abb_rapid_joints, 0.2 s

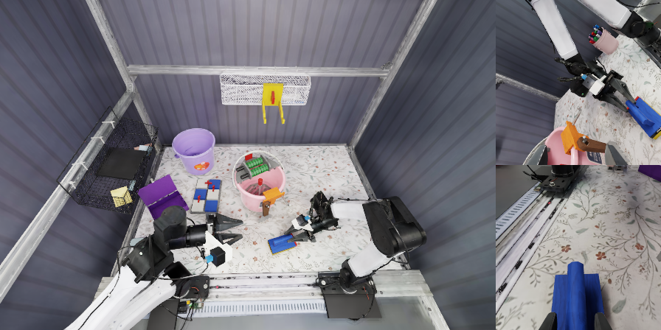R joints 15 93 34 -37 -67 -94, 157 -105 79, -25 89 -38, 97 26 -3, 28. L joints -41 25 38 -27 37 64, 94 91 308, 19 -96 -19, -59 4 -81, 43. Camera -141 71 878, 64 -2 -76, -2 -100 1
T_ROB_R: MoveAbsJ [14.6,92.8,34.2,-37.1,-67.5,-94.2], vmax, fine, tool0;
T_ROB_R: g_MoveTo 28.0;
T_ROB_L: MoveAbsJ [-41.2,25.3,38.1,-26.5,37.3,64.2], vmax, fine, tool0;
T_ROB_L: g_MoveTo 43.2;

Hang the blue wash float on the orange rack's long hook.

T_ROB_R: MoveAbsJ [8.8,91.2,40.1,-55.7,-64.9,-106.7], vmax, fine, tool0;
T_ROB_R: g_MoveTo 28.4;
T_ROB_L: MoveAbsJ [-52.5,31.5,42.7,-29.2,20.0,51.4], vmax, fine, tool0;
T_ROB_L: g_MoveTo 42.6;
